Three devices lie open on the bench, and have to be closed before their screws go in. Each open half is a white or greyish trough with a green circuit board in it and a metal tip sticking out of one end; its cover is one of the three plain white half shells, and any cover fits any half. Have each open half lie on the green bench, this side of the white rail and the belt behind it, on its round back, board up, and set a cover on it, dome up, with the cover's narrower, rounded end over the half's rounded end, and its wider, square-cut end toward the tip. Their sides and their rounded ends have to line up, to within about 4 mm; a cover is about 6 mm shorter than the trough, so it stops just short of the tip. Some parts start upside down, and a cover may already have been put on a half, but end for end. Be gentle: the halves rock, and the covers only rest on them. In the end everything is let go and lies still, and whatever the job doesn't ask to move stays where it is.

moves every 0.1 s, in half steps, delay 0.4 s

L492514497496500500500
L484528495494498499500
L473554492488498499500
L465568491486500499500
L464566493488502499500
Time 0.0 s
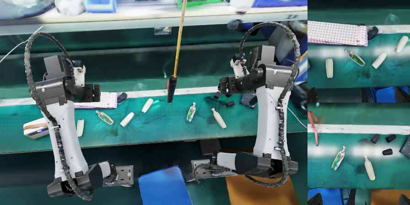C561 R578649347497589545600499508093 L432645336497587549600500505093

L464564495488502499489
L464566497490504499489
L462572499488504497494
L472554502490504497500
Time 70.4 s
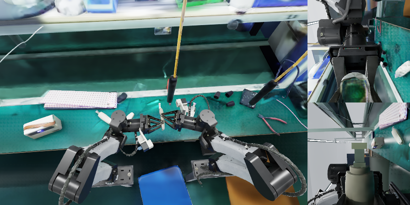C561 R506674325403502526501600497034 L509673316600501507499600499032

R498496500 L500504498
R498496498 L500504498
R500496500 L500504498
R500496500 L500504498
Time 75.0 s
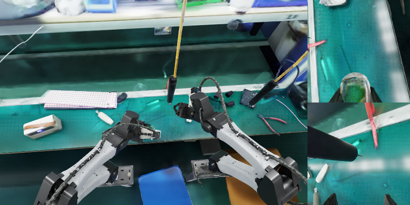C561 R531689342462573557590544504058 L492702322552575540494550414032

R588556429467494441500 L492482545485458509500
R572554436470496453500 L494484546483458511500
R561550443471500463500 L494486544483460511500
R551546448472500470500 L494488544483460511500
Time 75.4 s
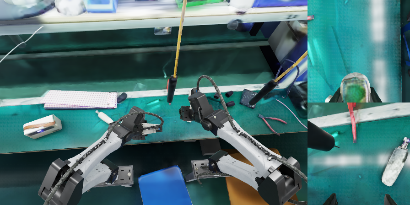C561 R539690338480582554598519507058 L489706324535587535507535406032

R546544450474502474500 L494492542483460511500
R544542450474502476500 L492494542483460511500
R544544452474502476500 L492494542481460510500
R540542453476502478500 L492496542481460510500
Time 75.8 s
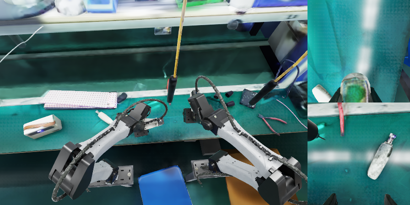C561 R543692337487585552599510508058 L487709326519595524522520405032

R534536457478502480500 L490498543481460510500
R529530462481502484500 L489504539483462511500
R523526468485500489500 L489508537483464511500
R516520475489500493500 L493514532492474505500
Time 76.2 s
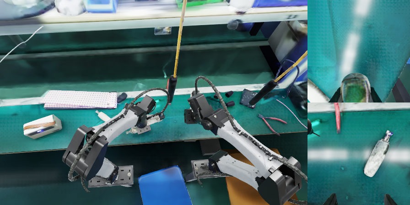C561 R545693335491587549600506508058 L485712327506599510537507407032

R510514483492500497500 L497514532500482502500
R503504492 L501510530506488499500
L505504533508492497500
L505506535510494495500
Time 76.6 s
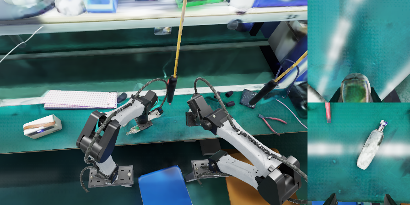C561 R548696331497590543600500507058 L483717329497600496552498415032

L507506537512496495500
L507508537513496493500
L505512535512498495500
L505510535512498495500
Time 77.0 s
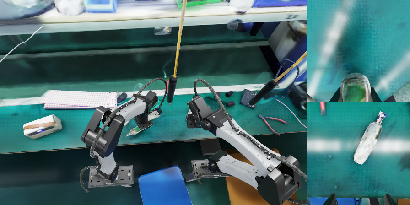C561 R549697330498591542600499507058 L482720328494600492555497417032

L507508535513498493500
L507502537513498493500
L507498535513498493500
L507496535513498493500
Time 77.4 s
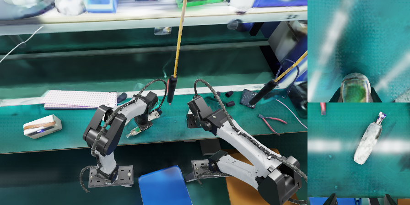C561 R549697330498591542600499507058 L482722328494600492556497417032

L507496535513498493500
L507496535513498493500
L507496535513498493500
L505496533512498495500
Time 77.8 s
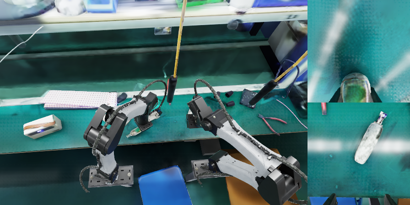C561 R548697330497591542600500508058 L482723329495600492556497417032

L506496529512500495500
L506496529512500497500
L506496527512500497500
L506496527512500497500
L506496527512500497527
L506496527512500497527
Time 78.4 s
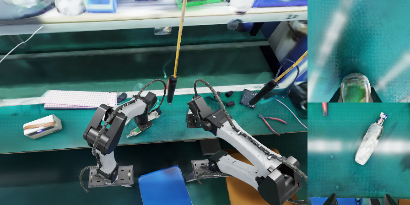C561 R548697330497591542600500508058 L482723329496600492557496418032

L505496514506502499517
L501494490
L500496480492502503500
L498496480492502503500
L497496484492502501500
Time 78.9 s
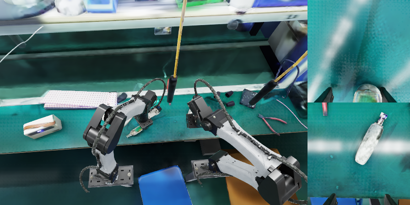C561 R548697330497591542600500508058 L483723335498600502558502418058

L499496488494502501500
L501496492
L503498494
L504498496
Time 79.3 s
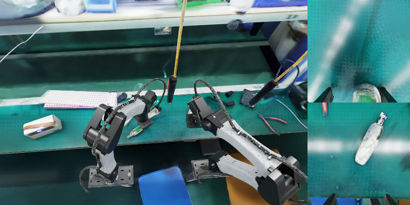C561 R548697330497591542600500508058 L483723334497600500557501418058

L504498498
L504500500
hold
hold
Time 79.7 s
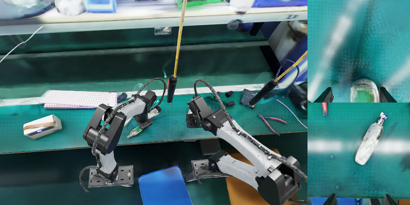C561 R548697330497591542600500508058 L482723333496600498557501418058

L502492502
L502482502500498498500
L492460505502490498500
L479440506502484498500
L453438514502474498500
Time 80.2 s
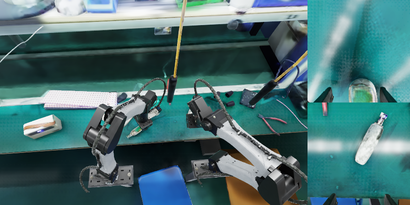C561 R548697330497591542600500508058 L483723333497600498557500418058

L430448520500468500500
L422466517496468502500
L425484512496472502500
L437494511498476500500
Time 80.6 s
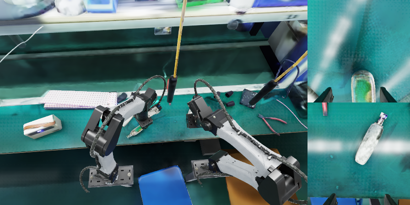C561 R548697330497591542600500508058 L482715335499600500559501420058

L443500511500480500500
L451502510500484500500
L461504507500488500500
L469504505500492500500
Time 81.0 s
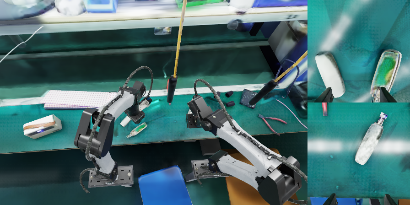C561 R548697330497591542600500508058 L470712338499600499572500430058

L476506504500494500500
L478506504500494498500
L477508506500494498500
L475510506500492500500
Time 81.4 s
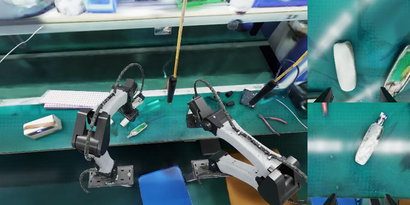C561 R548697330497591542600500508058 L464712340499600499577500436058

L477510506500494500500
L481512506
L486512505
L490512503
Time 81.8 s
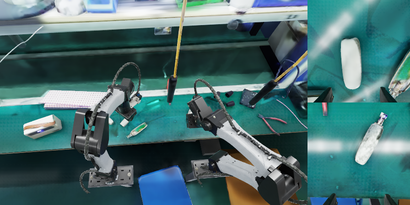C561 R548697330497591542600500508058 L461712341499600499578499438058

L492512501
L492512501
L494512499
L496510498
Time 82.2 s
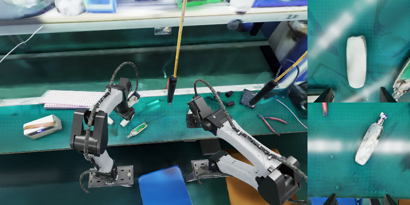C561 R548697330497591542600500508058 L460712341500600499579500438058

L499510494
L499506494
L498504496
hold
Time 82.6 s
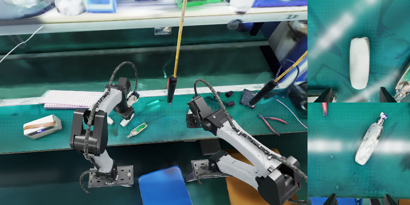C561 R548697330497591542600500508058 L459712342500600500579500439058

hold
hold
L500508498
L502516496
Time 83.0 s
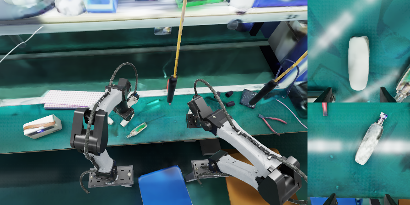C561 R548697330497591542600500508058 L459713341500600499579500439058

L502528496
L504534498500502500500
L506532501
L506520504
L505514506
L505512508
L506516504
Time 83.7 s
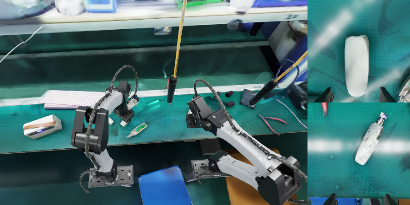C561 R548697330497591542600500508058 L458718340499600497579499439058

L504518502
L504516502
L504514504
L504510504502502500495
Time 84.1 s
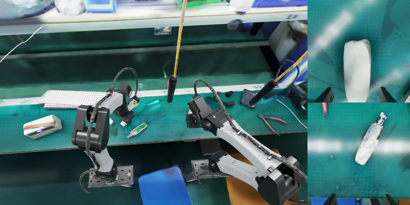C561 R548697330497591542600500508058 L459721340499600498579499439058

L504506502502502500495
L504502502502504500494
L504500500502502500494
L504500500502502500494
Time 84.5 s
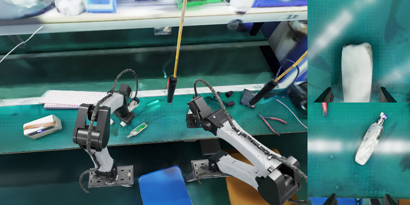C561 R548697330497591542600500508058 L459723340499600498579499439057

L504498500500502500494
L502498502500502500494
L504496502500502500494
L504496502500502500494
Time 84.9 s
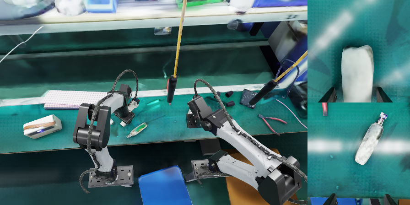C561 R548697330497591542600500508058 L459724340500600498579499439048

L502496502500502500494
L502496502500500500494
L502496502500500500494
L502496502500500500494
